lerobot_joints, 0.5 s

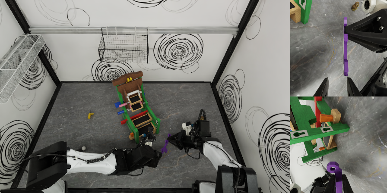R joints -5 71 29 -20 -51 37, 250 -193 97, 36 75 -56, -28 -48 -83, 9. L joints -73 100 53 6 -14 -55, 174 -122 97, 44 -64 -62, -35 -76 54, 32. Camera -125 -53 897, 64 -1 -77, -1 -100 1
{"right_j1.pos": -4.9, "right_j2.pos": 71.3, "right_j3.pos": 28.9, "right_j4.pos": -20.2, "right_j5.pos": -51.1, "right_j6.pos": 37.1, "right_grip.pos": 10, "left_j1.pos": -73.4, "left_j2.pos": 100.0, "left_j3.pos": 53.4, "left_j4.pos": 6.0, "left_j5.pos": -13.6, "left_j6.pos": -55.0, "left_grip.pos": 34}

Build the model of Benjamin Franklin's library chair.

{"right_j1.pos": -5.0, "right_j2.pos": 71.2, "right_j3.pos": 28.9, "right_j4.pos": -20.2, "right_j5.pos": -51.1, "right_j6.pos": 37.0, "right_grip.pos": 0, "left_j1.pos": -72.4, "left_j2.pos": 103.9, "left_j3.pos": 57.0, "left_j4.pos": 8.5, "left_j5.pos": -11.8, "left_j6.pos": -53.8, "left_grip.pos": 34}
